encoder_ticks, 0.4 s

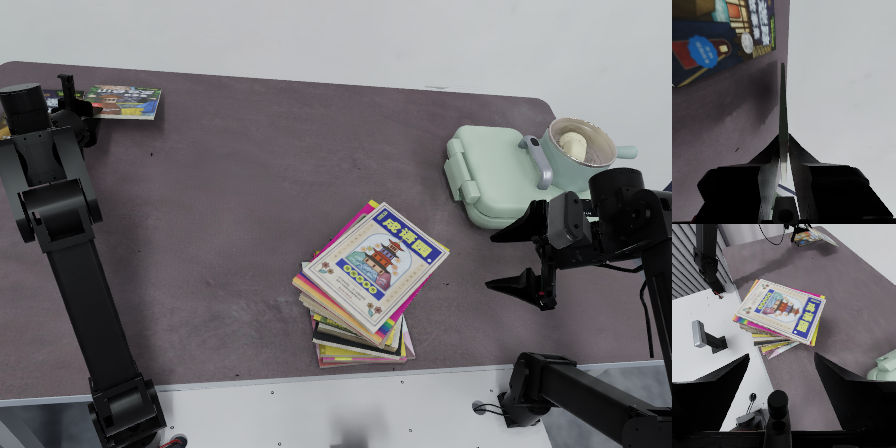R joints -7 50 65 -88 -42 -66, 141 -204 248, 29 64 -71, 91 -41 -1, 87. L joints 21 131 91 12 41 -80, 591 414 104, 86 -37 -36, 40 2 92, 9. Camera -251 201 839, 60 -23 -77, -14 -97 18
1972,2616,2791,1044,1566,1303,87,2281,3542,3079,2179,2513,1143,9

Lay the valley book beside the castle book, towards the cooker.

1972,2616,2791,1044,1566,1303,88,2279,3580,3087,2212,2512,1143,0
